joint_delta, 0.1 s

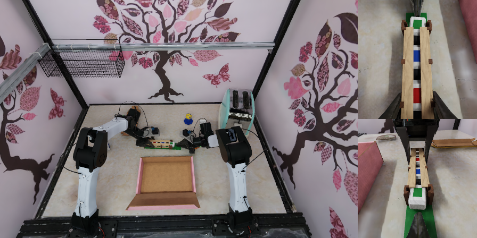R joints 12 128 66 9 -66 -49, 403 -71 23, 8 94 -32, 100 -8 -1, 0. L joints -15 131 97 -47 40 76, 416 76 28, -4 -64 -77, -100 7 -1, 39. Camera -143 -54 879, 65 -2 -76, -3 -100 0

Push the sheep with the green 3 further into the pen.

R533503509533499523500 L479501504510543496481
